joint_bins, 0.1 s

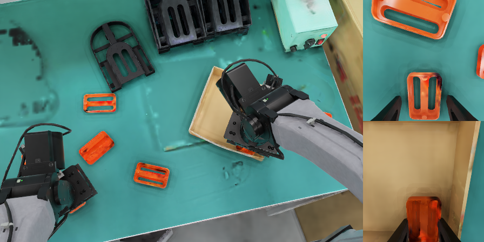R joints 20 92 51 -43 8 53, 266 -153 28, 13 -8 -99, -55 -83 0, 39. L joints -4 79 37 -40 -4 -28, 225 231 19, 14 7 -99, 42 -91 0, 63. Camera 81 31 822, 30 -6 -95, -21 -98 0

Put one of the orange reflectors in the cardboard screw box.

128 128 128 128 128 128 85 128 128 128 128 128 128 162
